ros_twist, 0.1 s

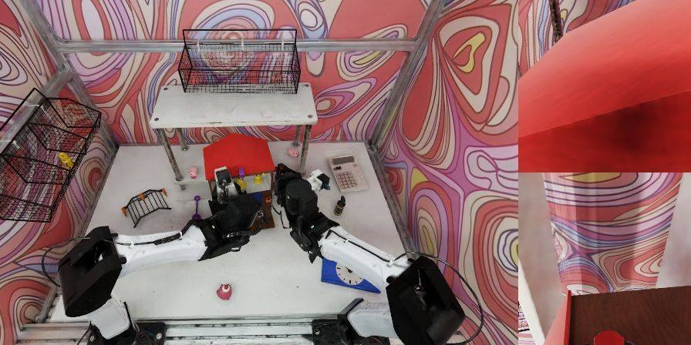R 382 -127 262, 98 18 -13, -13 -3 -99, 14. L 350 41 241, 95 28 -12, 28 -96 3, 27. Camera -123 -58 873, 63 -1 -78, -2 -100 -1

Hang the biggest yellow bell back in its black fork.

right_twist: {linear: {x: 0.000, y: 0.000, z: 0.000}, angular: {x: 0.00, y: 0.00, z: 0.00}}
right_gripper: {position: 0.054}
left_twist: {linear: {x: 0.000, y: 0.000, z: 0.000}, angular: {x: 0.00, y: 0.00, z: 0.00}}
left_gripper: {position: 0.019}
